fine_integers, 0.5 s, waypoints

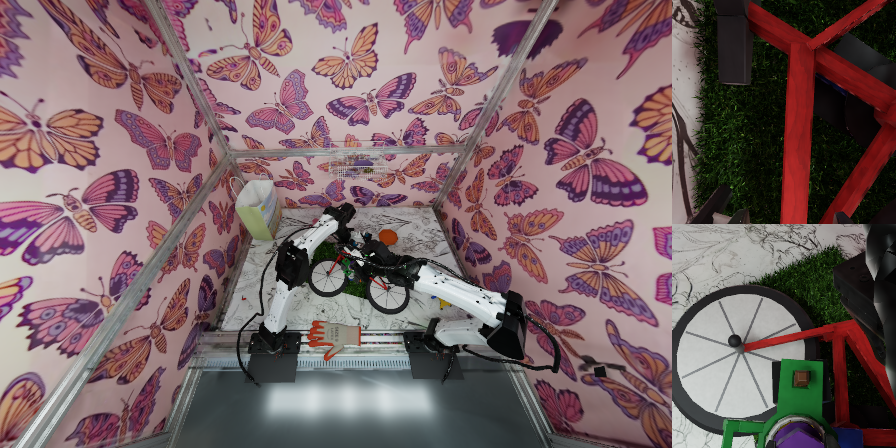R 235 -9 213, 47 53 -71, 76 -65 1, 20. L 363 -15 128, -6 -39 -92, -97 22 -3, 39. Camera -116 49 883, 64 1 -77, 0 -100 -2
23485,-863,21264,-23993,-11136,-10062,1961,36349,-1525,12769,17526,-22103,3951,3858

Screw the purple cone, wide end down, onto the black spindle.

23490,-875,21268,-23951,-11149,-9954,0,35948,-1924,10969,17311,-22816,2981,3858
